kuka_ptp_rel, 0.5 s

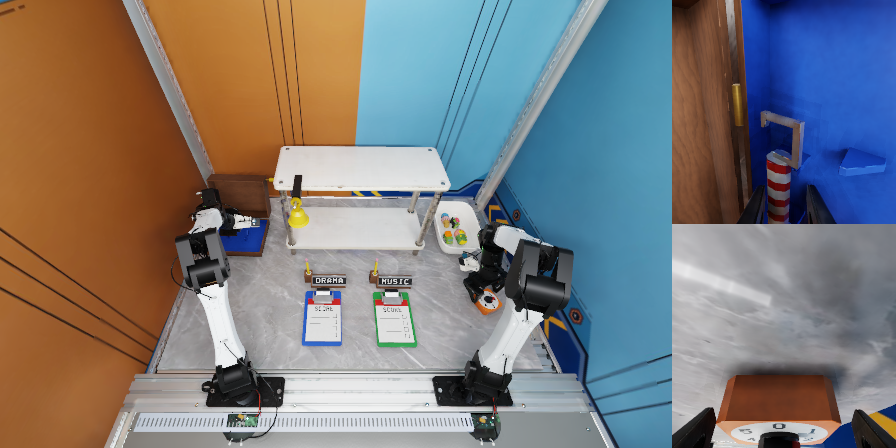R joints -17 114 78 -69 14 -38, 271 -429 29, -32 -16 -94, 39 -92 2, 89. L joints 19 140 113 -32 17 106, 575 447 25, 56 -12 -82, -82 1 -57, 28. Camera -143 75 863, 65 -1 -76, -1 -100 1

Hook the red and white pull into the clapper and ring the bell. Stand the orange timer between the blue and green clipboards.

R: PTP_REL {A1 0.37, A2 0.09, A3 -0.14, A4 0.00, A5 0.57, A6 0.55}
R: GRIP(90.1)
L: PTP_REL {A1 0.03, A2 0.09, A3 0.07, A4 0.05, A5 0.02, A6 0.04}
L: GRIP(27.5)
